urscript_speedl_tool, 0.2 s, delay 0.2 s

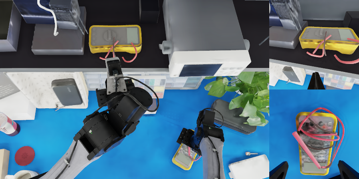R 286 994 212, 3 100 7, 87 1 -50, 92. L -45 593 331, -23 27 94, 97 4 22, 0. Camera 1082, 4 90 43, 100 -4 0

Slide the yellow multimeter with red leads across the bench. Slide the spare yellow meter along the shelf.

speedl(in_tool([-0.001, -0.001, -0.002, 0.00, 0.00, -0.02]), a=5) # right
rq_move(0) # right
speedl(in_tool([0.000, 0.000, 0.000, 0.00, 0.00, 0.00]), a=5) # left
rq_move(255) # left
